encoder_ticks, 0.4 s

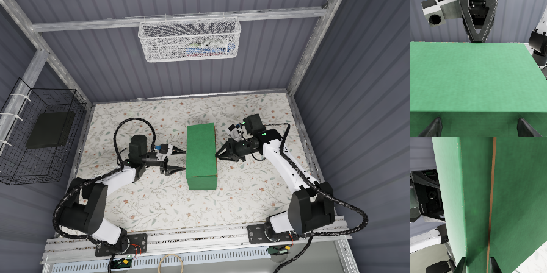R joints 13 85 67 -51 -51 25, 274 -109 189, 4 81 -59, -3 -59 -81, 22. L joints -19 95 42 26 73 25, 279 38 160, -6 -99 -14, -100 6 1, 70. Camera -87 -37 962, 51 -2 -86, -7 -100 -1
2196,3011,2807,1463,1467,2336,22,1829,3127,2531,2347,2875,2329,70

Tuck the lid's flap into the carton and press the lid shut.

2166,3021,2851,1380,1456,2281,21,1838,3124,2532,2339,2879,2334,70
